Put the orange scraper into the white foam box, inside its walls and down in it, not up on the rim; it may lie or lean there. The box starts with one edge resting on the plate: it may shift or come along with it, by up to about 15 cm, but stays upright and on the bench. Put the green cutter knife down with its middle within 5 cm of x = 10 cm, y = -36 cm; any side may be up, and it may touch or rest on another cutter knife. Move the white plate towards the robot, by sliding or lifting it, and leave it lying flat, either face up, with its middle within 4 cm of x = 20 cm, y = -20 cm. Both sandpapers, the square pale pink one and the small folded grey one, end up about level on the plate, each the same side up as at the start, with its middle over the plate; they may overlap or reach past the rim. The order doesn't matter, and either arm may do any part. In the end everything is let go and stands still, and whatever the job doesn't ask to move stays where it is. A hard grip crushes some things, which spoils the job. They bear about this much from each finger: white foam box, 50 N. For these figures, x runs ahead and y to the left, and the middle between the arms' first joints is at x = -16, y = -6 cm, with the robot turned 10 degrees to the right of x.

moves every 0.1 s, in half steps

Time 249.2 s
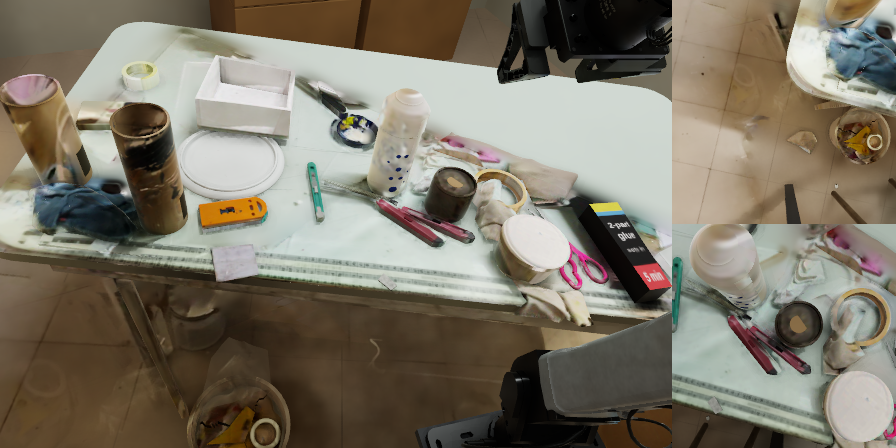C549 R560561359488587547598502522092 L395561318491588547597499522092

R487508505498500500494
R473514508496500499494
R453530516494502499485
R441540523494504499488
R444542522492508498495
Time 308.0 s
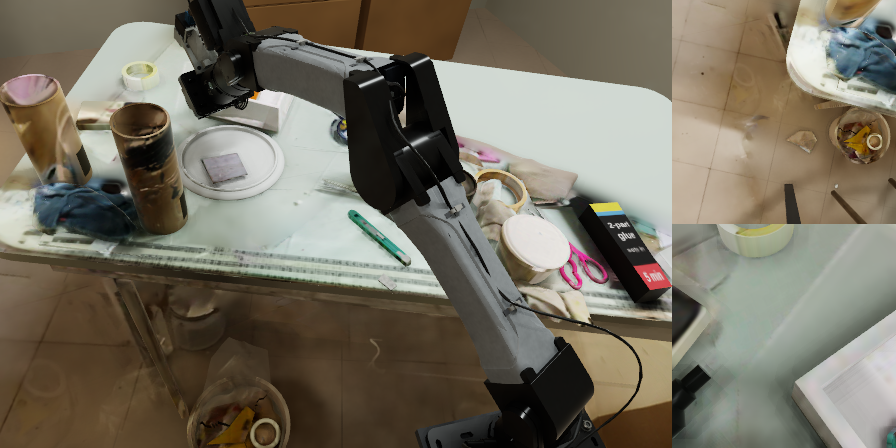C549 R454623420452569554575500566038 L395561318491588546597498522092

R477566503491500494500
R485566494491500494500
R486570489491500494500
R489570487491502494500
R492570488491502494500
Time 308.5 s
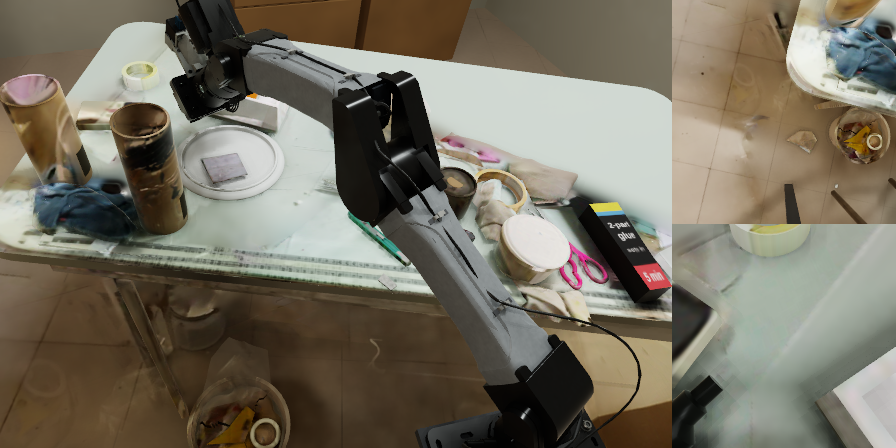C549 R451625420452571552574500568038 L395561318491588546597498522092

R498572491491502494500
R501572496493504494500
R504578499493504494500
R505584497491504494500
R508592492488504491500
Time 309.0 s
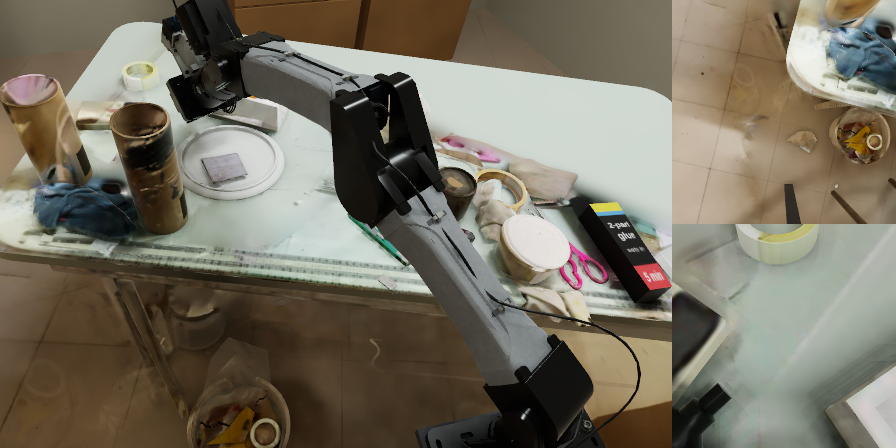C549 R450625420451569553573500568038 L395561318491588546597498522092

R510592492488504491500
R508588492488504491500
R508586492490504491500
R508582494490504491500
R508582492490504491500
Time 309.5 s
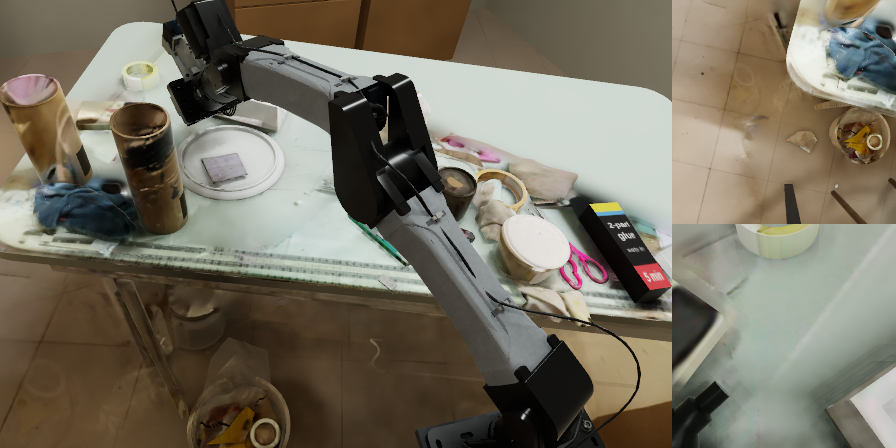C549 R450627420451570553574500568038 L395561318491588546597498522092

R510580492490504491500
R508570494490504491500
R505548495493504494500
R502516498
R500510498
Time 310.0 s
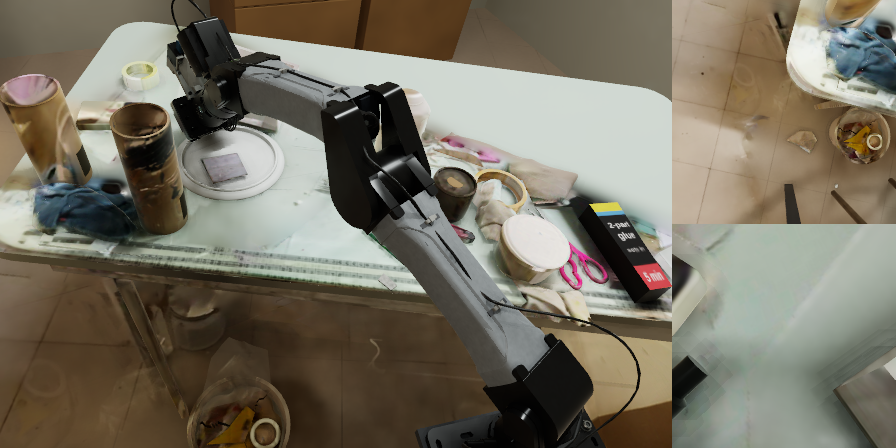C549 R451635419454573551575501566038 L395561318491588546597498522092

R502510498
R502510498
R506510493497498497500
R511510486
R523512472494498492500
R537512457488498489500
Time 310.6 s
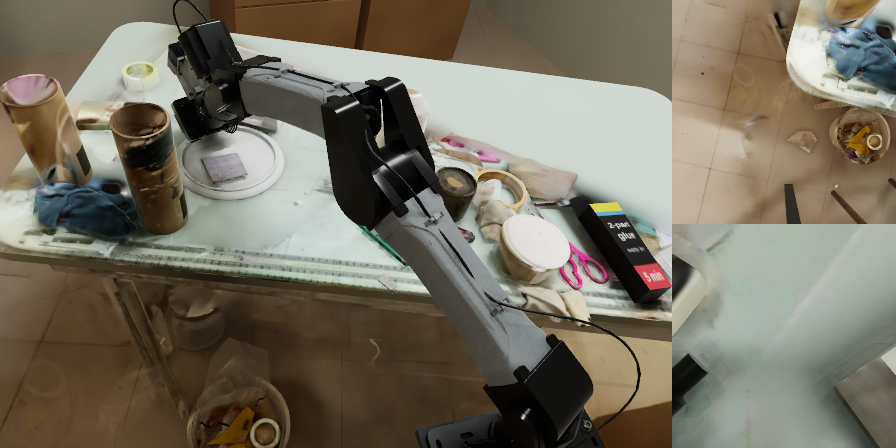C549 R452635418454572552575501566038 L395561318491588546597498522092

R543512448483498484500
R544510444480498481500
R544510442478500481500
R544510442478504481500
R546510443478506481500
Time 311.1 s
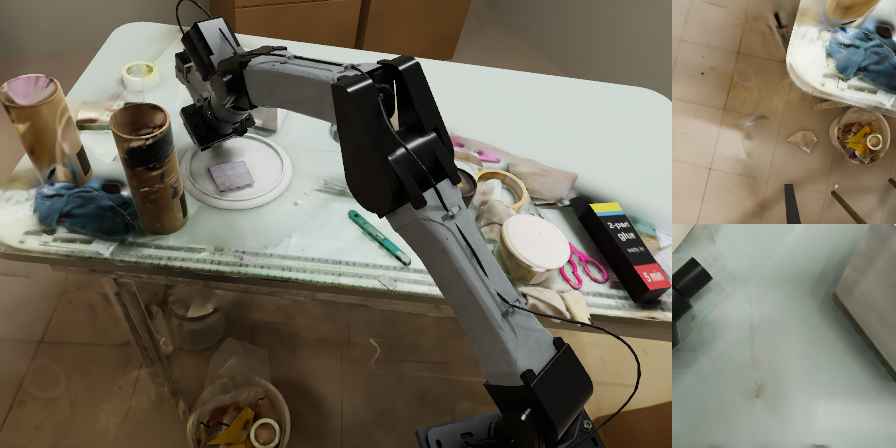C549 R457635411461580545576500565038 L395561318491588546597498522092

R548510441475510482500
R550510442475512482500
R550510442475512482500
R550512442477512484500
R549510439477512484500
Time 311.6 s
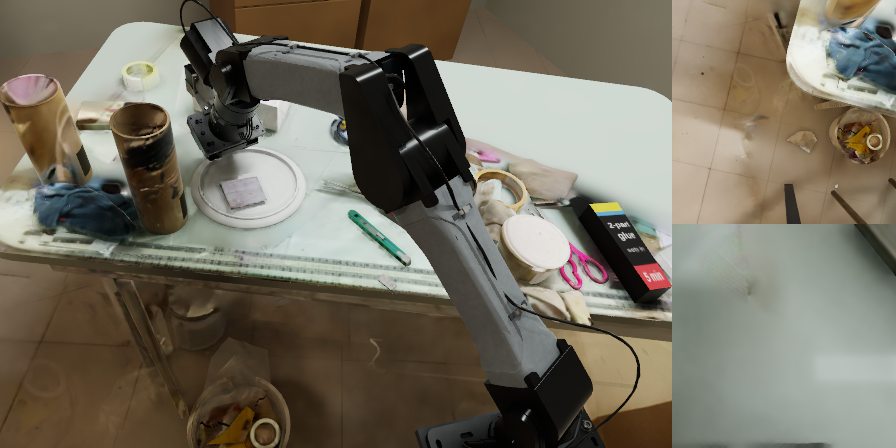C549 R464635402472589537580500561038 L395561318491588546597498522092

R547510437477512484500
R545506437476512486500
R544506434476510486500
R542506432476510486500
R536506441480506489500
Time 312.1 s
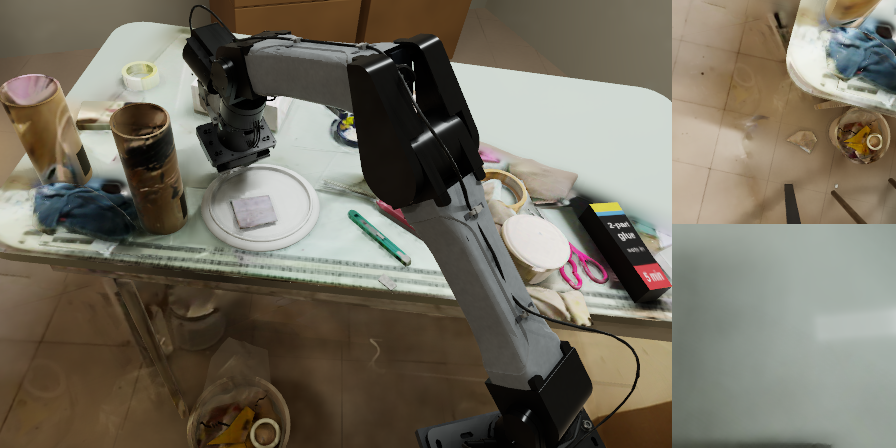C549 R471635393482594528584500554038 L395561318491588546597498522092

R531506447481506492500
R521482462485502493500
R515458473487500495500
R504434484492500498500
R486412507501500506500
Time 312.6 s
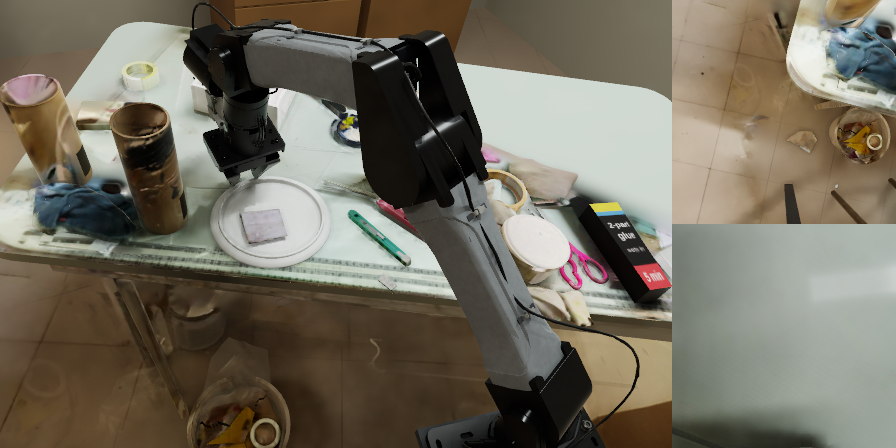C549 R477632386492598518585497552038 L395561318491588546597498522092

R478424515506500512500
R480448514506500512500
R488470506502500509500
R491474504502500509500
R491472504502500509500
